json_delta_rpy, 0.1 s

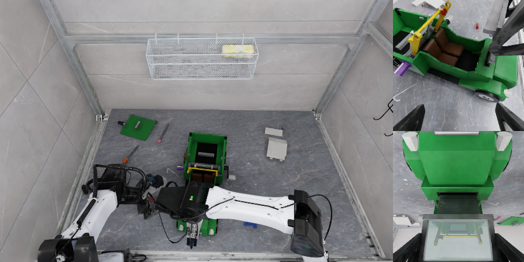R 189 62 155, 49 -7 -87, 14 99 0, 86. L 222 184 124, 21 -79 -57, -97 -26 -1, 89. Camera -111 65 899, 63 0 -78, 0 -100 0

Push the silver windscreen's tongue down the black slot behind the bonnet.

{"right": {"grip": 0.48}, "left": {"grip": 0.96}}
